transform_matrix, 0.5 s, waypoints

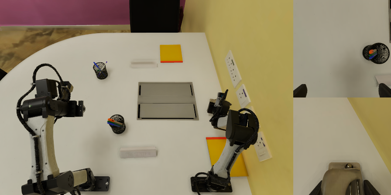R 479 -429 26, 85 -19 -49, -22 -98 1, 51. L 276 351 314, 47 -2 -88, 0 -100 2, 94. Camera -91 5 975, 54 1 -84, 1 -100 -1
right matrix: 0.482 -0.218 0.849 0.479 -0.102 -0.976 -0.192 -0.429 0.870 0.006 -0.493 0.026; gripper: 0.051
left matrix: 0.884 -0.003 0.467 0.276 0.009 -1.000 -0.023 0.351 0.467 0.024 -0.884 0.314; gripper: 0.094

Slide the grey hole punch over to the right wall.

right matrix: 0.486 -0.215 0.847 0.477 -0.107 -0.977 -0.186 -0.429 0.867 0.000 -0.498 0.024; gripper: 0.090
left matrix: 0.884 -0.003 0.468 0.276 0.009 -1.000 -0.023 0.351 0.468 0.024 -0.884 0.314
